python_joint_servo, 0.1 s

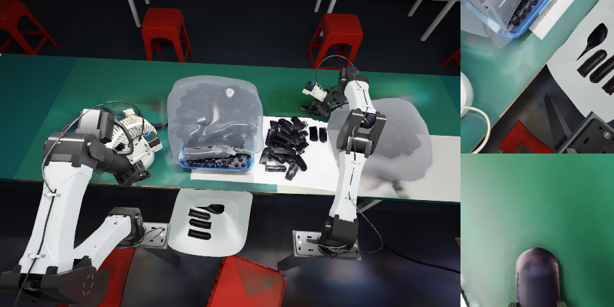R joints -10 156 142 -64 -31 -71, 566 -322 18, 27 47 -84, 89 -45 3, 26. L joints 1 49 62 -87 18 47, 137 260 212, 26 -31 -91, -75 -66 0, 41. Camera -154 9 842, 50 1 -87, 5 -100 2
right.servo_j([-0.174, 2.728, 2.486, -1.119, -0.541, -1.235])
right.gripper.move(0.026)
left.servo_j([0.015, 0.851, 1.074, -1.517, 0.314, 0.826])
left.gripper.move(0.041)

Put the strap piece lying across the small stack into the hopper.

right.servo_j([-0.237, 2.498, 2.281, -1.131, -0.569, -1.324])
right.gripper.move(0.020)
